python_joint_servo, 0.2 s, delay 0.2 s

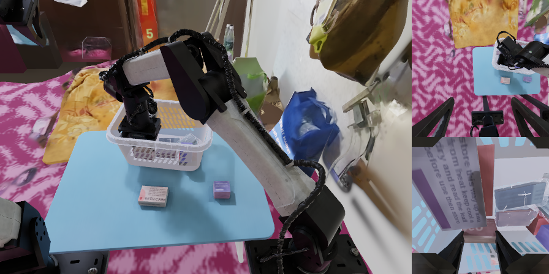R joints 42 152 124 -62 1 55, 374 100 49, 2 -1 -100, -23 -97 1, 52. L joints 11 78 97 -85 6 12, 273 266 404, 43 -3 -90, -3 -100 1, 94. Camera -166 -11 576, 73 -10 -67, -9 -99 5
right.servo_j([0.734, 2.646, 2.166, -1.084, 0.023, 0.963])
right.gripper.move(0.052)
left.servo_j([0.200, 1.357, 1.698, -1.482, 0.112, 0.206])
left.gripper.move(0.094)

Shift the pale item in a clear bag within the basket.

right.servo_j([0.734, 2.646, 2.166, -1.081, 0.023, 0.963])
right.gripper.move(0.070)
